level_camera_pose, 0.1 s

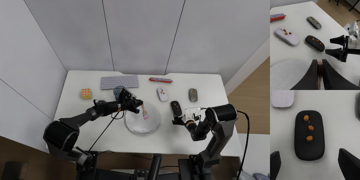R 298 975 387, -14 65 75, 98 0 18, 80. L 33 809 392, 84 42 35, 53 -45 -72, 5. Camera 1029, 0 86 50, 100 0 0
R575744347486565575598500518080 L508702348584542535553455428005

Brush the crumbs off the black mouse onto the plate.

R574743348485562577598500519079 L508702348584542535553455428000
